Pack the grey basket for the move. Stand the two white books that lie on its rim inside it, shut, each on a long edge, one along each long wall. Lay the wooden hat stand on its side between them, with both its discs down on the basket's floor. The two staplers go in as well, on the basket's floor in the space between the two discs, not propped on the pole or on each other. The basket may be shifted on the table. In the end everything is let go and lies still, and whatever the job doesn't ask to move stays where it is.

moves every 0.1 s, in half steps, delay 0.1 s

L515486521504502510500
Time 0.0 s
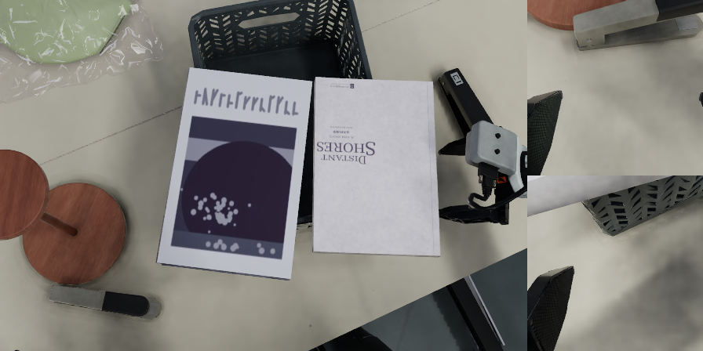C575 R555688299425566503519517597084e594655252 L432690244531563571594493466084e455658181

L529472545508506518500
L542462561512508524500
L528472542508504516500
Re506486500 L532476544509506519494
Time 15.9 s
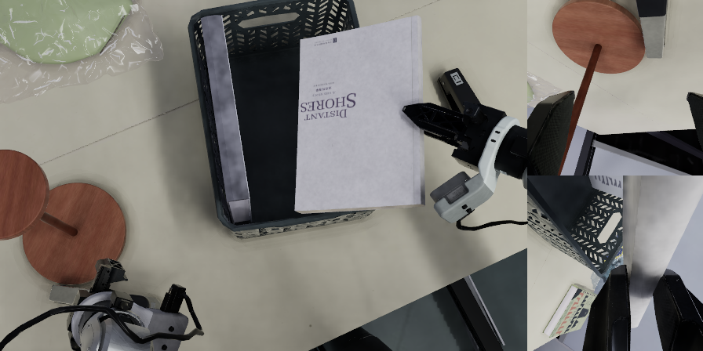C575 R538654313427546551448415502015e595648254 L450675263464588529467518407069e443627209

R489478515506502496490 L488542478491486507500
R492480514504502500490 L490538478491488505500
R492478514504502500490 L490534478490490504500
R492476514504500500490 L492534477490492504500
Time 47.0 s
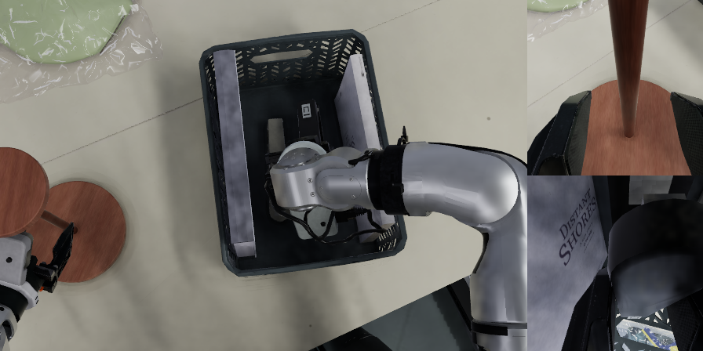C575 R516690312520586547404527491029e548628283 L432681288522546586596504474046e443646208

R512550507 L503512514497494492491
R512540507 L504508510498498495460
R510536506 L504504506499500497464
R510528506 L504502502498502499479
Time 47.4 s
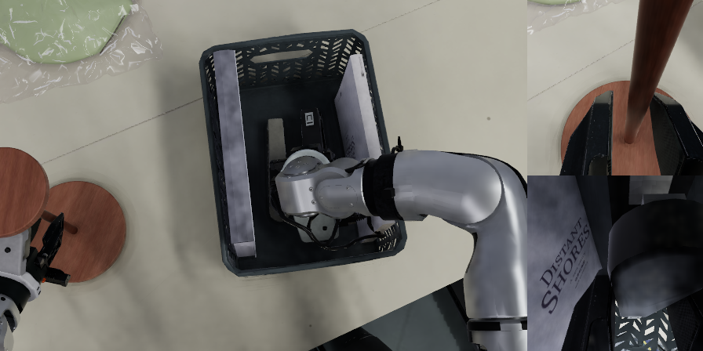C575 R517698313520586547404527492029e547633283 L431682290521546586597499477016e443647210

R510526506 L506502502497502501490
R508516506 L506502502497502501490
R507510503 L506502502499502502490
R506506502502496496514 L508484501501512513490
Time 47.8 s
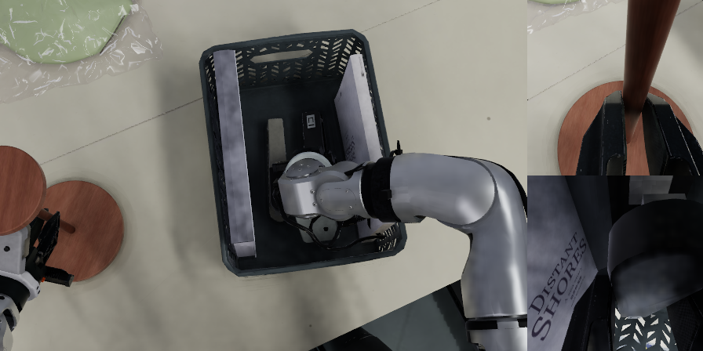C575 R518702313520586548404526492029e547635283 L431682290521546586597499477011e443647211

R506506502502496496513 L510464502501522524490
R506506500502498496510 L514448504503530534490
R504506500 L515442506504530536490
R499488497 L519448506504532538490
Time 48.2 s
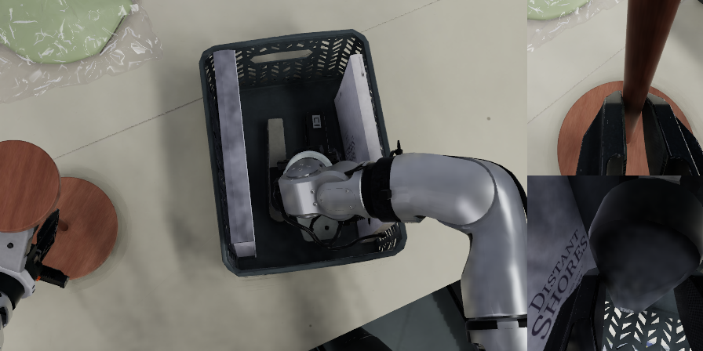C575 R518701314520585549404527492041e547635283 L433677290524550583593511466011e442644211

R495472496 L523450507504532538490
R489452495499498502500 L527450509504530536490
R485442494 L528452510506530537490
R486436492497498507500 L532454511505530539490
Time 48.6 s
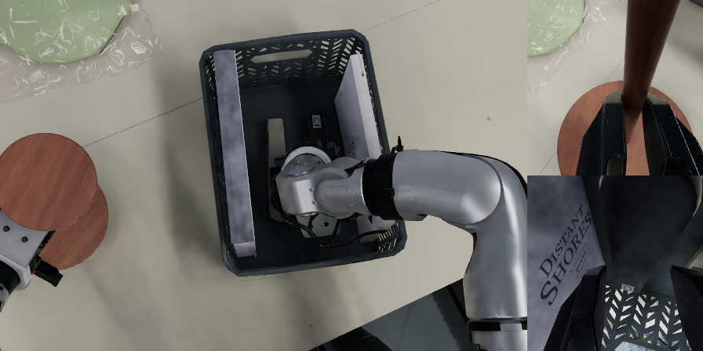C575 R517695314520584551404528491041e548632283 L437669291529554579581530450011e442640211

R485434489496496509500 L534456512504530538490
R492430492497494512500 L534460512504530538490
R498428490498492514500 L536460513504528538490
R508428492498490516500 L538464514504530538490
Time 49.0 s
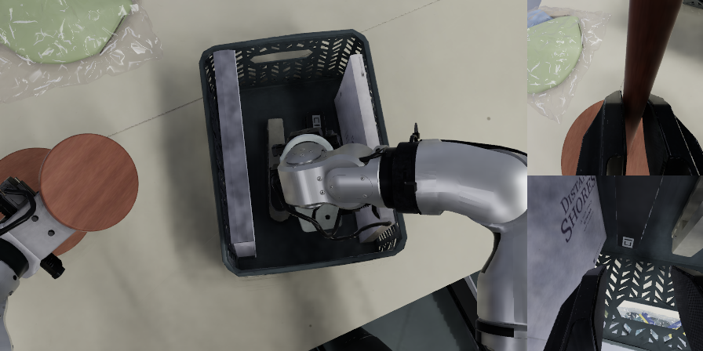C575 R515683315514584552403522489041e551625282 L443662293530559575562547437011e442637213

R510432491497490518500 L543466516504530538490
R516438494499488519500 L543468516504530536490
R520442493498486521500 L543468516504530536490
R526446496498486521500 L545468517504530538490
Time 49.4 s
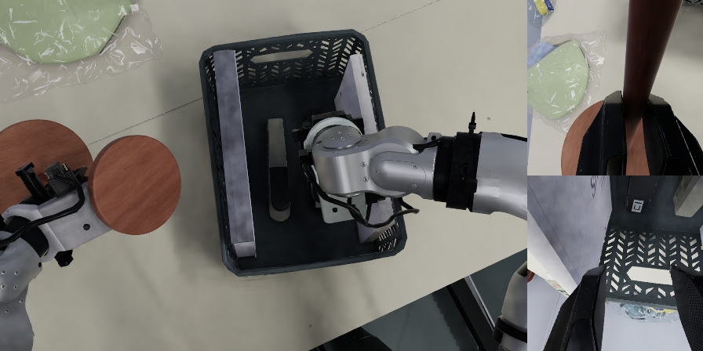C575 R519671315503585553402512485041e561619279 L451656295531565570539558429011e443635216

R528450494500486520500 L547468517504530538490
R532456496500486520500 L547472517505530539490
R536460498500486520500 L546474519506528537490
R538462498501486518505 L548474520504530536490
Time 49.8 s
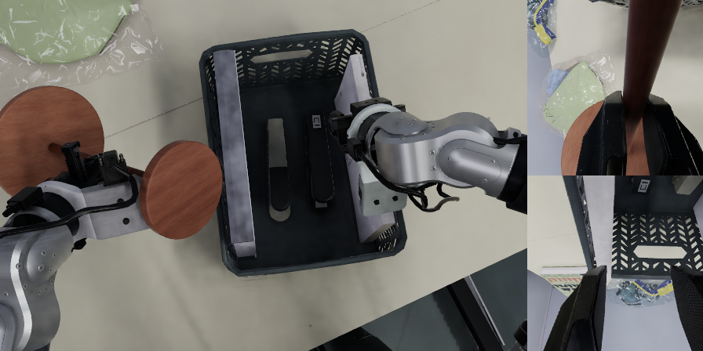C575 R526662315489584553402500480041e573616274 L460652298529570565512565425011e444633222

R539464501504488517505 L550472521504530536490
R539468501504490517509 L550476521504530536490
R538470503502490516507 L545478521504528536490e520494545
R538472503502492516509 L549480523504528536490e524492547
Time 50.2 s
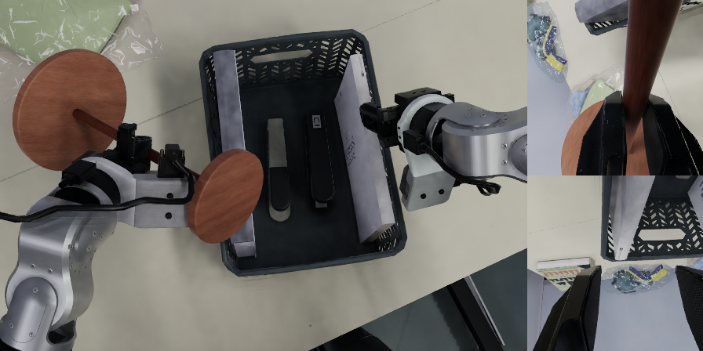C575 R533656316477581553404489475049e582617267 L470648301526575560484565426011e447630229

R538474503503492514506 L549474523506528537490
R538476503501494513508 L548470525509528536490
R536476502502494512505 L549482523506530537490
R534476501502494512507 L551488523504530536490
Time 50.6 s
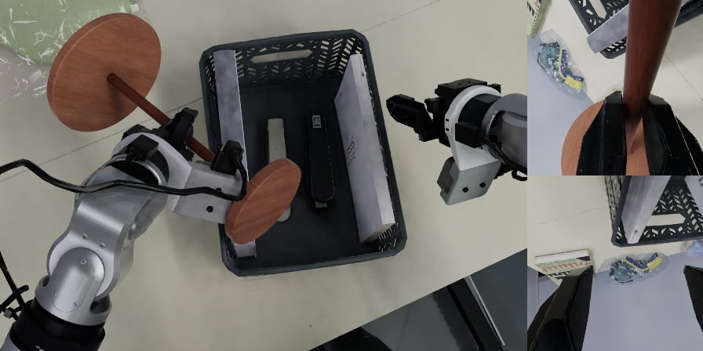C575 R541651316468578553406481471060e587618262 L480646304521579557457560433011e451628237

R534478501502496512505 L551488523504530536490
R532480502502496512507 L551490523505530535490
R532480502500496511505 L549492523505530535490
R529480503501496509507 L549496523505530535490
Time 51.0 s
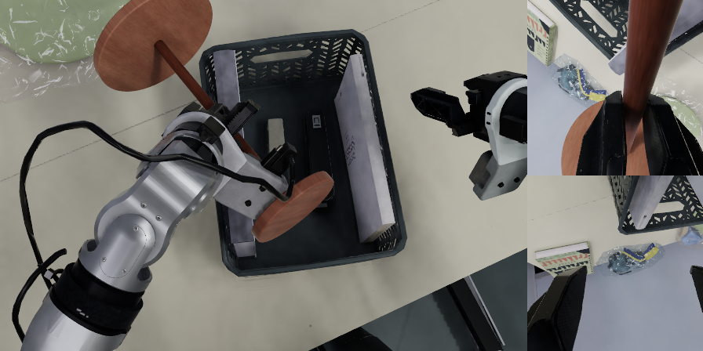C575 R547647317461575554408475469068e589619259 L490645307516582554433549445011e458625244

R525478502499498508500 L550498525504530536490
R523480503500498506505 L548504525502528536490
R521480502500498506500 L546506524503530534490
R518482503500498506505 L543514522503530534490
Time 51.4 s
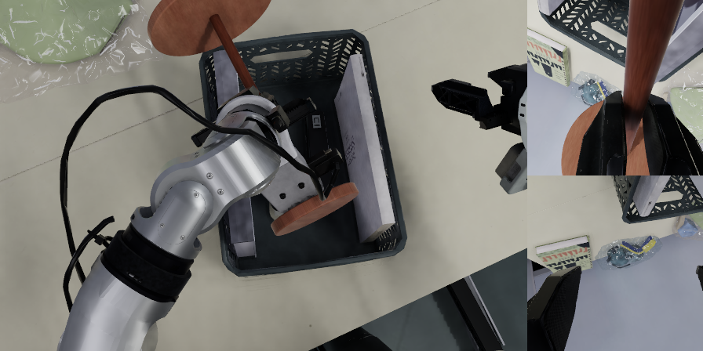C575 R552644318457573554410471468075e590619258 L500646310510585552415534460011e468622250

R516482502 L541518521505530535490
R514484502498498504500 L535526519505528535490
R511488500 L527528518504526532490
R508492501498498504500 L515522515504518526490
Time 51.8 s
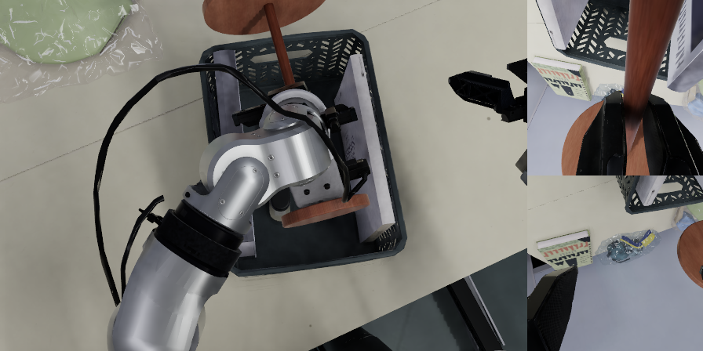C575 R555640318455571554411468468079e589619258 L508651313504585552404518478011e477621253

R504494500499498502505 L506520511505512519490
R502496501499498502505 L498518510505508515490
L501518507505508515490
R498498499 L500518504504508512490
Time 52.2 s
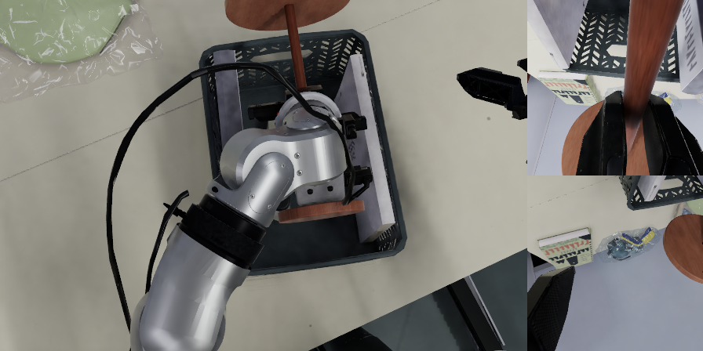C575 R557639318454571554411467468083e589618259 L510656314500585553401508487011e482622254

L498514506504506512490
R496498498 L500512506502506510490
R496500498 L500512506502506510490
R496498498 L497512507502504510490
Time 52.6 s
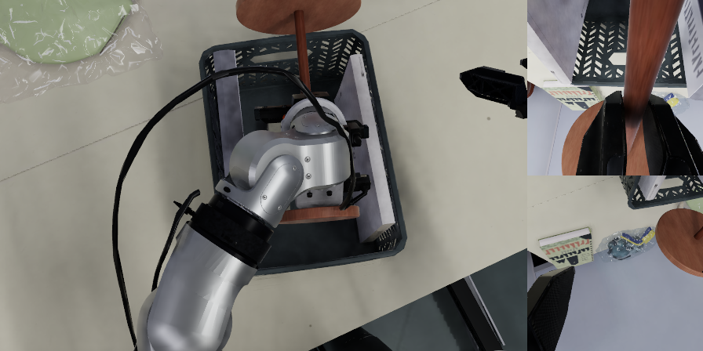C575 R557639318454571554411467468083e589618259 L511659314499585553400504492011e483623255

L496508505503502508490
R496500500 L496502505504500506490
R494502500 L496496505
R494502500 L495494507
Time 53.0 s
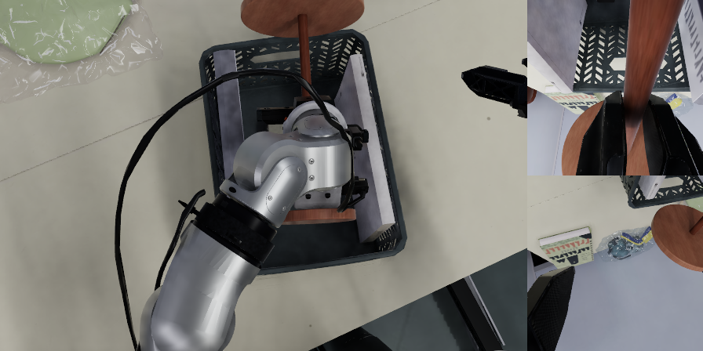C575 R557638319454571554411467468083e589618259 L511661314498585553400501494011e483624255

R496502498 L495494507
L495494507
L496494505
L498494504
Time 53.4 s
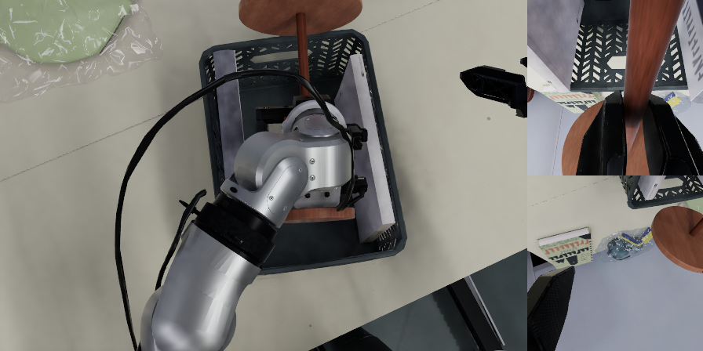C575 R557639319454571554411468467083e589618259 L511661315496584553400500493011e483624255

L499496502
hold
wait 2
L502504486496500498490
L501510472492502499490
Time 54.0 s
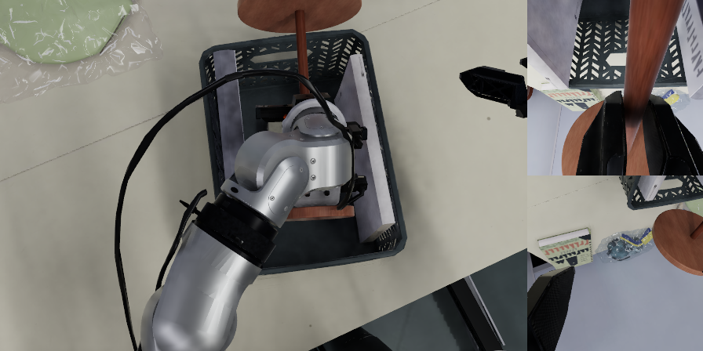C575 R557639319454571554411467467083e589618259 L510660315496584554400499493011e483624255

L503530467490502498490
L510546470489502495490
L510562480493502495490
L506568490
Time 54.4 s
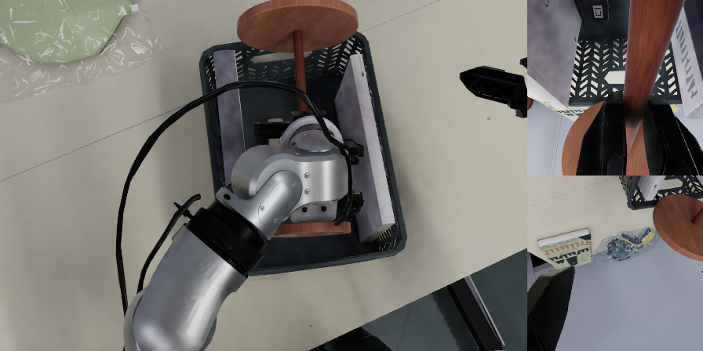C575 R557639319454571554411467467083e589618259 L510666310496586550400499494011e479626255

L502572496
L502570501
L504570500
L506570500
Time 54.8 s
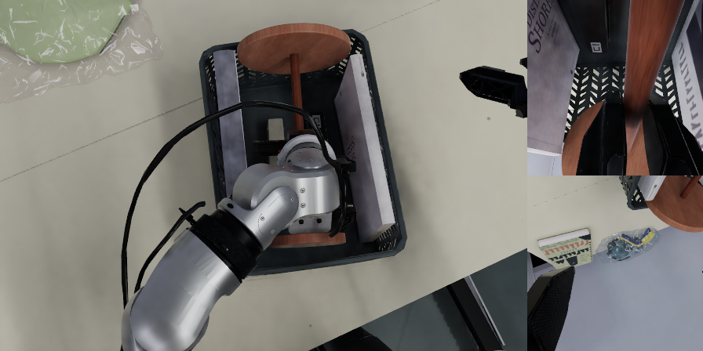C575 R557639319454571554411467467083e589618259 L510680310497587549400500493011e477634255

L504564500
L504558500
L502548501
L503540499
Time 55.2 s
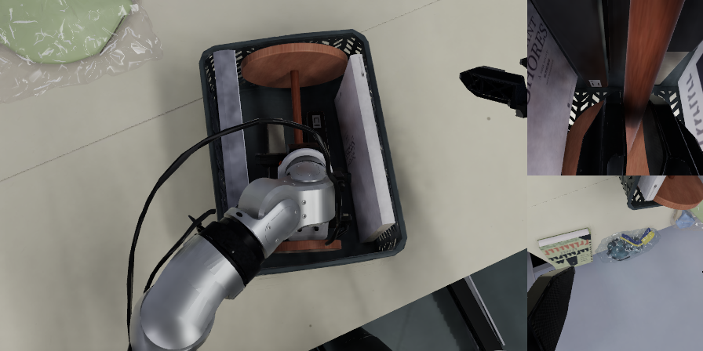C575 R557639319454571554411467467083e589618259 L510690309497587549400500494011e478639255

L503532499
L503526499
L504516500
L505510498
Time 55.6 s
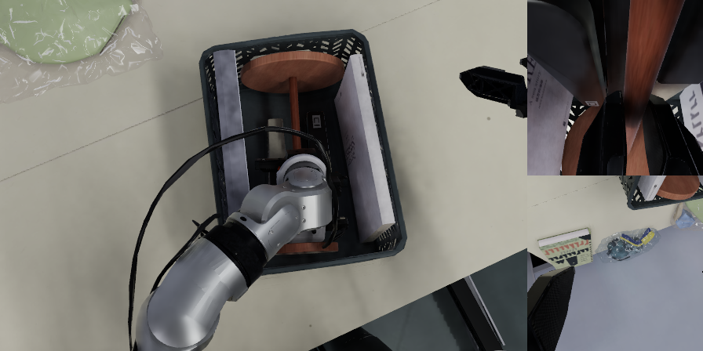C575 R557639319454571554411467467083e589618259 L510695310497587550400500494011e479642255

L505506498498500499514
L506506496498500499513
L506506496496500498510
L507504494
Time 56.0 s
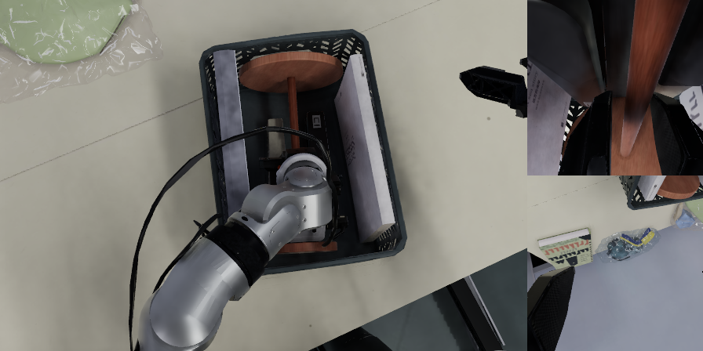C575 R557639319454571554411467467083e589618259 L510695310496586550400500493022e479642255

L505504493
L504504495
L503502497
L503502497
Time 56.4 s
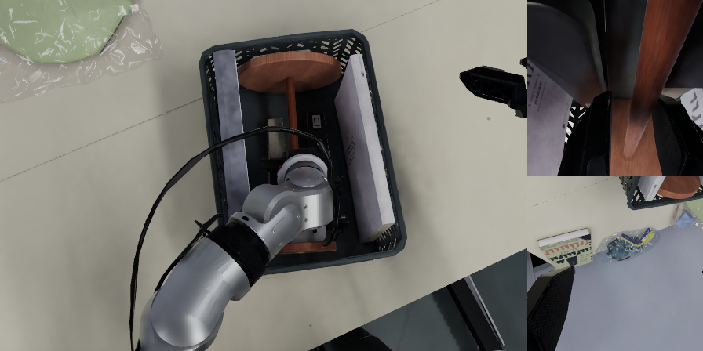C575 R557639319454571554411467467083e589618259 L510695310497587550400500494023e479642255

L501478498
L501454498
L497420497501502498500
L494402493502502494500
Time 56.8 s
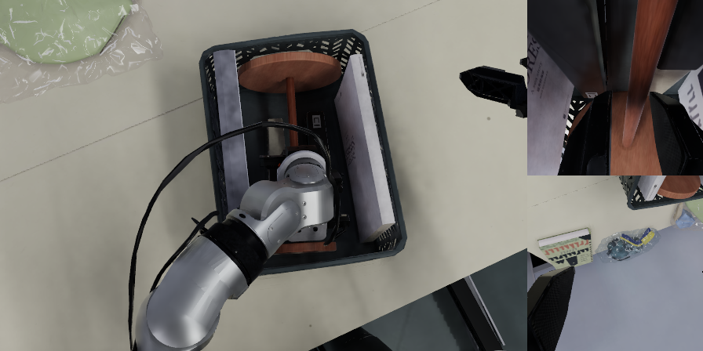C575 R557639319454571554411467467083e589618259 L510690310497587549400500493023e478640255

L476394484505500487500e444464483
L468394474506498481500e430472471
L457392463510494476500
L458396456513492473500
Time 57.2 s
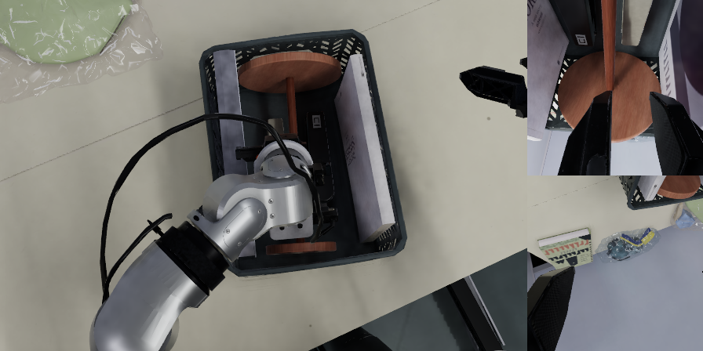C575 R557639319454571554411467467083e589618259 L503673308501585552401507490023e468633252

L456398449517486475518
L458404446519482475518
L456406440519478480532
L453408437520472482523
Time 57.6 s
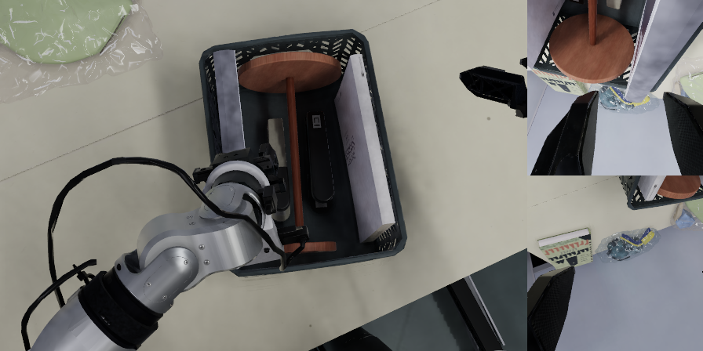C575 R557639319454571554411467467083e589618259 L493656299506579560404521481045e455629241

L455410438520468484534
L455412438519466486523
L473442461513478490512
L490474483507492494500
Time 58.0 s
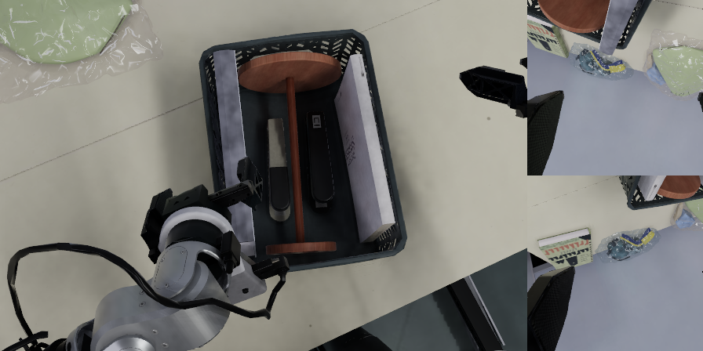C575 R557639319454571554411467467083e589618259 L484641289499572570411531467083e448626231

L501496498
hold
hold
hold
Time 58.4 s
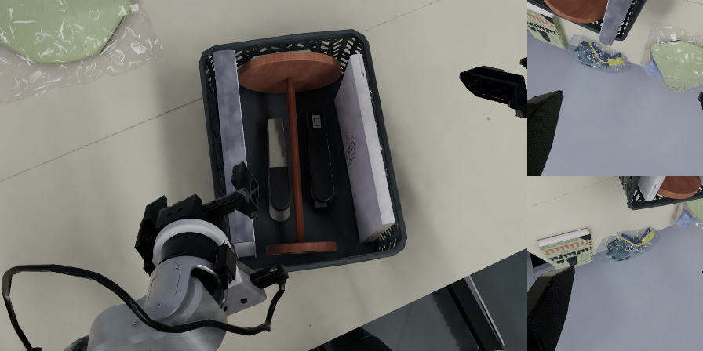C575 R557639319454571554411467467083e589618259 L484639287499570571412533466083e447625229

hold
hold
hold
hold
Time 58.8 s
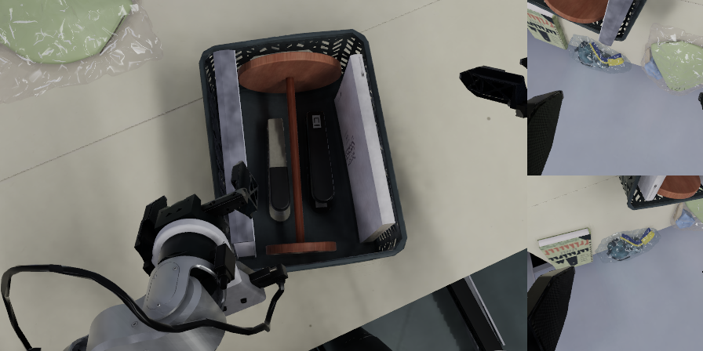C575 R557639319454571554411467467083e589618259 L484639287499570571412533466083e447625229

hold
hold
hold
hold
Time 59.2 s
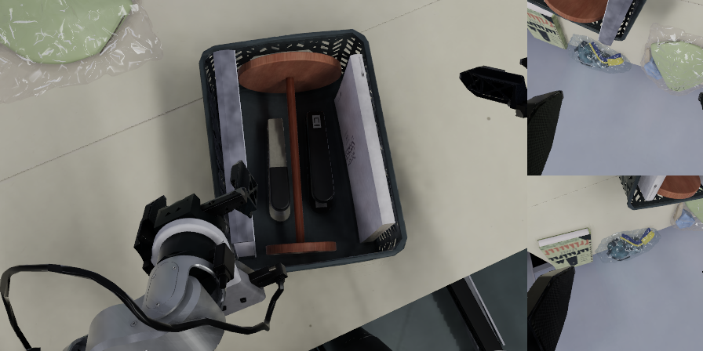C575 R557639319454571554411467467083e589618259 L484639288499570571412534466083e447625229

hold
hold
hold
hold
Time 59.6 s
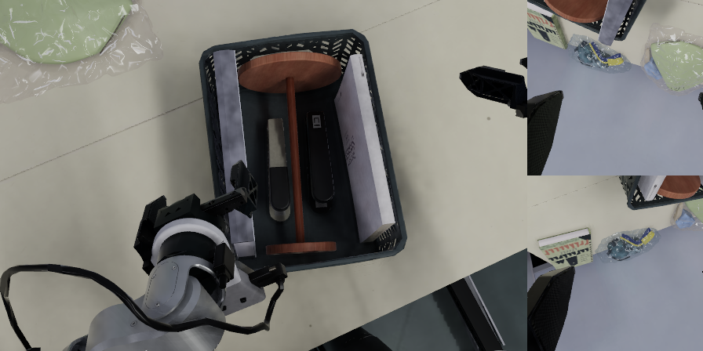C575 R557639319454571554411467467083e589618259 L484639288499570571412534466083e447625229

done
